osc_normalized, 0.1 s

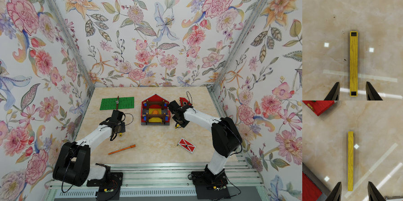R 345 -186 80, 35 -29 -89, -73 -68 -7, 37. L 303 259 64, 47 6 -88, 12 -99 0, 35. Camera -130 47 872, 65 -2 -76, -1 -100 1

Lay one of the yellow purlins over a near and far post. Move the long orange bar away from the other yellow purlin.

[0.014, 0.013, -0.012, 0.007, -0.003, 0.008, 0.16, 0.000, 0.000, 0.000, 0.000, 0.000, 0.000, 0.21]
